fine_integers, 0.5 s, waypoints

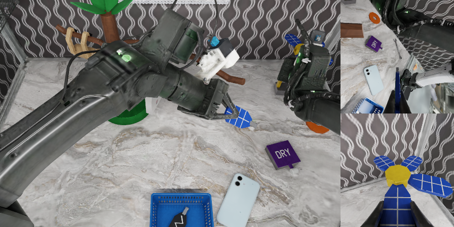R 552 -377 183, 86 -38 -33, -39 -92 4, 36. L 283 -117 309, -3 -83 -56, -60 -43 67, 5. Camera 0 4 714, 57 0 -82, 0 -100 1
55223,-37741,18283,23338,-4401,16362,3595,28315,-11660,30898,20676,-7056,3351,545

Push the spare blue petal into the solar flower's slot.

55022,-37866,22856,22515,-4600,17493,0,28316,-11661,30896,20681,-7055,3344,0
